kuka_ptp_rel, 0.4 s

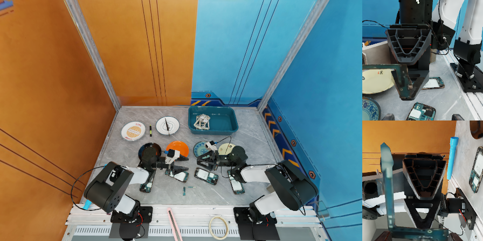R joints 27 88 21 67 -63 91, 209 -30 176, 0 100 -1, -2 -1 -100, 46. L joints -26 86 19 67 67 -2, 193 36 171, -5 -100 -1, -100 5 4, 49. Camera -125 64 874, 65 0 -76, 1 -100 0

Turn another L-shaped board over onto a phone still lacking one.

R: PTP_REL {A1 0.00, A2 0.00, A3 0.00, A4 0.00, A5 0.00, A6 -0.11}
R: GRIP(39.7)
L: PTP_REL {A1 -4.42, A2 2.12, A3 2.58, A4 -1.29, A5 -4.75, A6 0.38}
L: GRIP(49.2)
